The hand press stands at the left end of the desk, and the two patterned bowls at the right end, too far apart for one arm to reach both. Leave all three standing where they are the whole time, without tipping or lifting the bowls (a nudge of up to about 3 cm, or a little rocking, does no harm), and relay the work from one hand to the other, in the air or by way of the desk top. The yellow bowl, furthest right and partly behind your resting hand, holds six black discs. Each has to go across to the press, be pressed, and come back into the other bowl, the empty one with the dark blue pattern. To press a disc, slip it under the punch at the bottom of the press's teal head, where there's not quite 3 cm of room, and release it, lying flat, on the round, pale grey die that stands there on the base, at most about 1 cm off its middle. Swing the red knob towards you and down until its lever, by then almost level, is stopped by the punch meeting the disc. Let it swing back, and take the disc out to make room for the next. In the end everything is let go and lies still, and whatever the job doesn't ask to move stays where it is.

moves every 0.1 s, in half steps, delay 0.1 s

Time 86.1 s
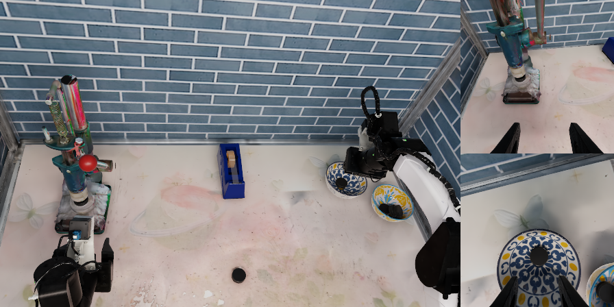C550 R614699412504589546599501489044 L458679336496541591600502504054

R504498496502508502500 L500488502506500501500
R509496491504518502500 L500488502506500501500
R520494484504536502500 L500490502
R527488477505550505500 L500492502
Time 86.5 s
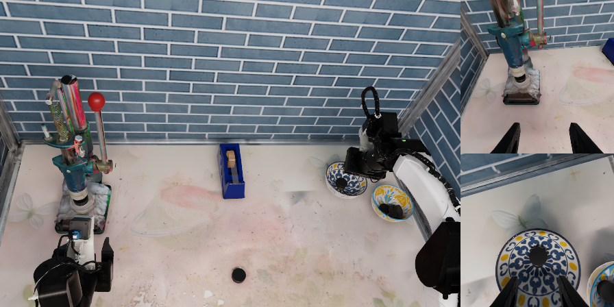C550 R615701411507589545598501482044 L458678337495540592600502504054

R535470474509566505500 L500494500
R542458469513576506500
R547452463515584506500
R551454458515588506500
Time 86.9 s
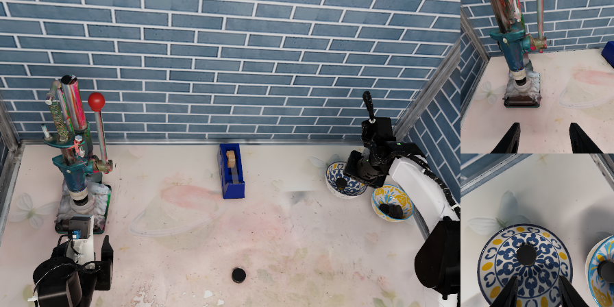C550 R620702408519589542587504452044 L458677337495538592600503504054

R552462454515588508500 L500504498
R554470452515590508500
R554472452517590508500
R554472452517590506500
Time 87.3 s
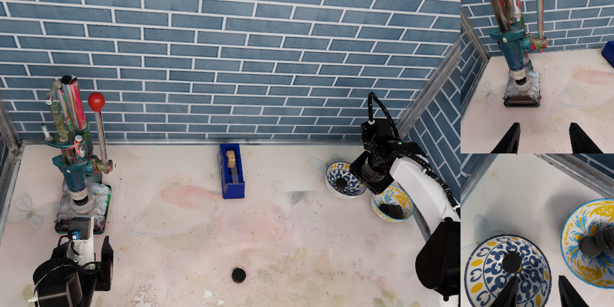C550 R626702403532588535560510421044 L458677337495538592600503504054

R554474452517590506500
R554476454517590506500
R558486452513592506500
R562502449509592505500
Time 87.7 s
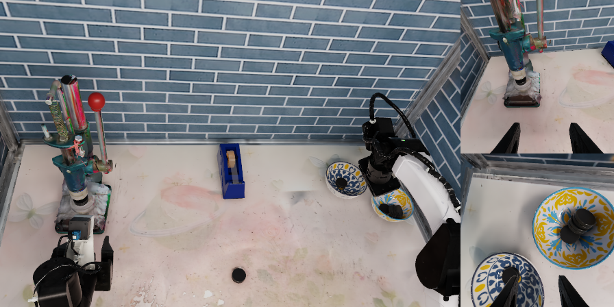C550 R630697400540587529522522405044 L458677337495538592600503504054

R565524447500582504500
R563536445494572503500
R556540454488548501500
R549540463484530498500
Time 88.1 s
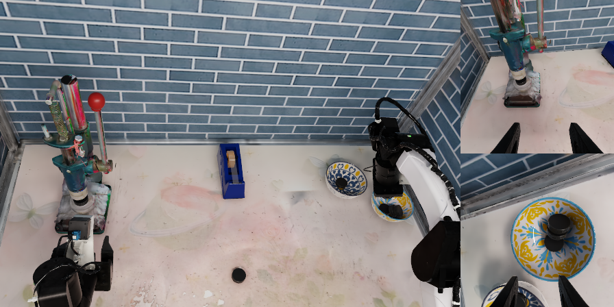C550 R638702396544588516486524404044 L458677337495538592600503504054

R534524470486514496500
R521512478489508495500
R513500479491504495500
R513500479491502495500
